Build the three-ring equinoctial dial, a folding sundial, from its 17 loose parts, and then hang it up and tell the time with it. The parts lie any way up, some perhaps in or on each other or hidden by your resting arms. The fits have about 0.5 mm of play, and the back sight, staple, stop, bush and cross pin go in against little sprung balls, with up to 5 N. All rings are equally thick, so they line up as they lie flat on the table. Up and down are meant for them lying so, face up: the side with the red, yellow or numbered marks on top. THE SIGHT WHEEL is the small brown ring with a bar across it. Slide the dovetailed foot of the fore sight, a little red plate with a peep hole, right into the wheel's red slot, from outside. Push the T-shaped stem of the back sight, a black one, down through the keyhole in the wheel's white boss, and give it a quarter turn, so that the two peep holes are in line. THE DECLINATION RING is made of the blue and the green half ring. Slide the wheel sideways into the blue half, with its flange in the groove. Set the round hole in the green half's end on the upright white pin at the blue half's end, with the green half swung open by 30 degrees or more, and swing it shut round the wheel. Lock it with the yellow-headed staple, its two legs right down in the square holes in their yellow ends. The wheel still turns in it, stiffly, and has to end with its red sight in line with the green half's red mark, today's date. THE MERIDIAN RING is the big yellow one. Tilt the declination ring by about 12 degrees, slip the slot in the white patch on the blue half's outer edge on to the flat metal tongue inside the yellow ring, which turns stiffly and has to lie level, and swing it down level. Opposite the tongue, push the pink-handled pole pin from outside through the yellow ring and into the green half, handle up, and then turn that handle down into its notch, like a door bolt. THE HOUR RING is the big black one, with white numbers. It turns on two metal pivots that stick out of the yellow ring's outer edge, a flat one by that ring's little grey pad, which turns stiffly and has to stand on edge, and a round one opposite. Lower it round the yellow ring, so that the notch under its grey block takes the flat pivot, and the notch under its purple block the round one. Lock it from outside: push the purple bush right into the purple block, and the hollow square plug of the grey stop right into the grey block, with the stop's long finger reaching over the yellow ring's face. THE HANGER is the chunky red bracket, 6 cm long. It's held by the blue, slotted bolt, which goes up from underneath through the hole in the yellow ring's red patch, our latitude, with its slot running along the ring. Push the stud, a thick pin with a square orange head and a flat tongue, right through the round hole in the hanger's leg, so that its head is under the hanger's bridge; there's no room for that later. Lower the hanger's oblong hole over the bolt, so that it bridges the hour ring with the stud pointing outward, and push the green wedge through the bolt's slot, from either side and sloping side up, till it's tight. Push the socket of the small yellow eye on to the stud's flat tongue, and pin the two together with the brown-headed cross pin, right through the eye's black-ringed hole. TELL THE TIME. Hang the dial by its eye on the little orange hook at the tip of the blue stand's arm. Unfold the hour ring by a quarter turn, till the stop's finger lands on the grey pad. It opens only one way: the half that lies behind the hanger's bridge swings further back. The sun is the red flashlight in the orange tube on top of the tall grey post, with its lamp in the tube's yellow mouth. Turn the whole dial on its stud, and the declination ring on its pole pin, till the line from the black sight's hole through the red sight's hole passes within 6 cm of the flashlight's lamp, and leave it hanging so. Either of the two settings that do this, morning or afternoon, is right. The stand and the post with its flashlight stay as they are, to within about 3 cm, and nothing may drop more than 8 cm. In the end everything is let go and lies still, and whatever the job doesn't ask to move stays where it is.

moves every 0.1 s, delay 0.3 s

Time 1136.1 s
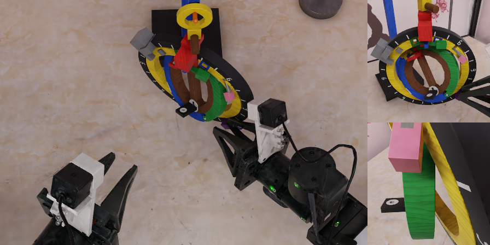C567 R516669318435525572576529559030 L482635291549517585587501450028

R490491506502499502500
R490492507
R490492506
R492491505502499502478
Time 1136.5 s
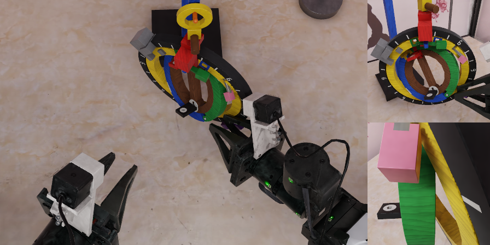C567 R515669319435525572576529559030 L482635291549517585587501450028

R494490503502499502478
R494490503502499502489
R494491503
R494491502
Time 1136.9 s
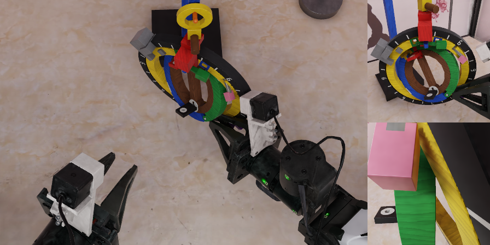C567 R514670320435525572576529559012 L482635291549517585587501450028

R495493502
R497495501
R498498500
hold
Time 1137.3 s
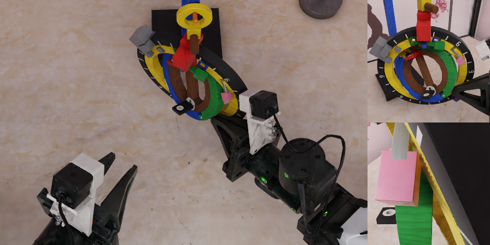C567 R513668321435523572576529559005 L482635291549517585587501450028

hold
R499499500500500500523
R499500500500500500523
R499500499500500500513
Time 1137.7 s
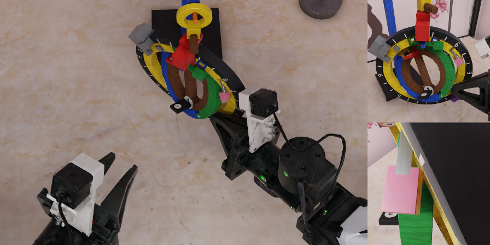C567 R513668321435523572575529559005 L482635291549517585587500450028

R500502499
R500502499
R501502499
R506502494499500499500
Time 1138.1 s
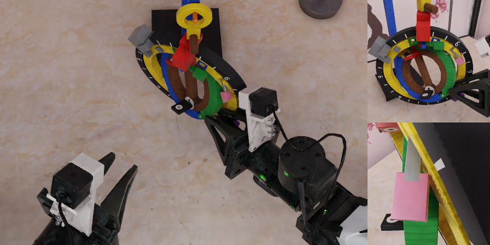C567 R513667322434522572575529559027 L482635291549517585587500450028

R512502488498500498500
R517501483
R520504480497500497500
R516512485496500496500
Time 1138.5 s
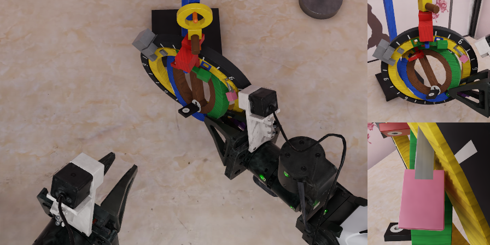C567 R513666321434522572575529560028 L482635291549517585587500450028

R514516487495501495500
R514518488495501495500
R514515487496500496500
R512513489496500496500
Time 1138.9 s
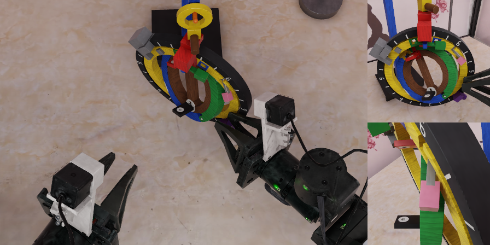C567 R516661317434518573574529560028 L482635291549517585587500450028

R510513491496500496500
R510513492496501496500
R510512491497500497500
R511511491498501497500
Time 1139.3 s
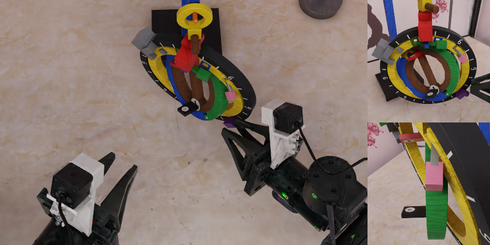C567 R519662314434519573575529560028 L482635291549517585587500450028

R510512492497500497500
R508513494497501497500
R506514496497500497500
R505516497497500496500
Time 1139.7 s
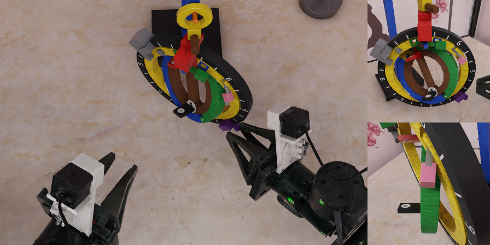C567 R521660312434519573574529560028 L482635291549517585587500450028

R504515498497500497500
R504514497497500497500
R504513497497500497500
R503511498498500497500
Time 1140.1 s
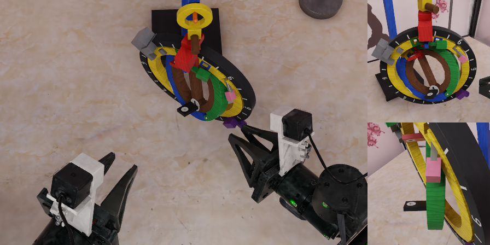C567 R522660311434519573574529560028 L482635291549517585587500450028

R502506499
R501503500
hold
hold
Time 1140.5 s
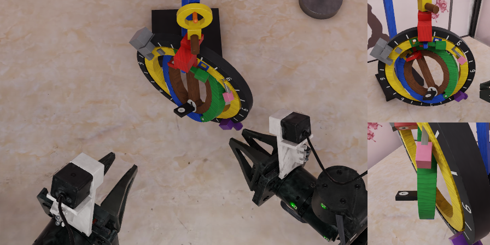C567 R522663310434522572575529560028 L482635291549517585587500450028

hold
hold
hold
hold
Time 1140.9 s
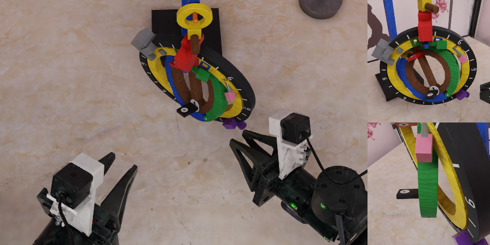C567 R522664310434523572575529559028 L482635291549517585587500450028

hold
hold
hold
hold
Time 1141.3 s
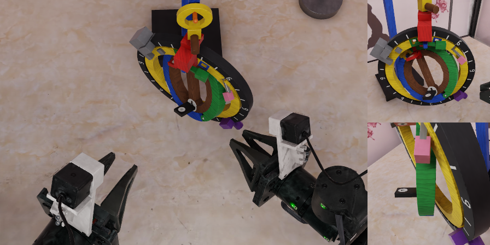C567 R522664310434523572575528559028 L482635291549517585587500450028

hold
hold
hold
hold
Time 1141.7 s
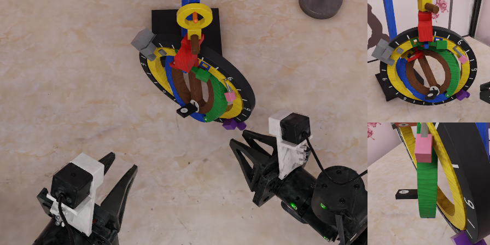C567 R522664310434523572575528560028 L482635291549517585587500450028

hold
hold
hold
hold
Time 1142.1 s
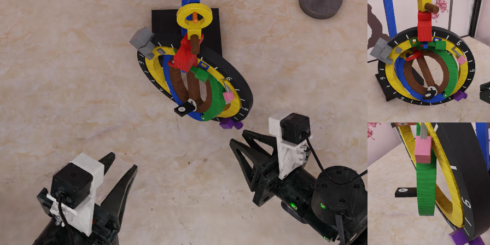C567 R522664310434523572575528560028 L482635291549517585587500450028

hold
hold
hold
hold
